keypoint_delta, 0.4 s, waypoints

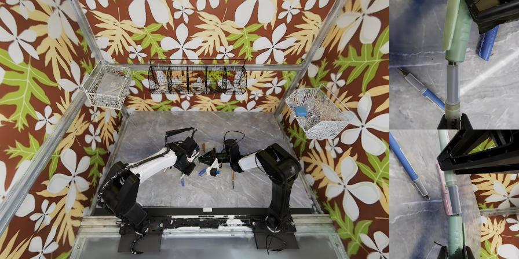R 39 795 427, -96 27 7, -23 -92 32, 11. L -34 793 365, 18 97 14, 81 -6 -59, 10. Camera 884, 0 78 63, 100 0 0

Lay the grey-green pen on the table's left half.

R505499504500496518505515512 L498502495485503504502501492
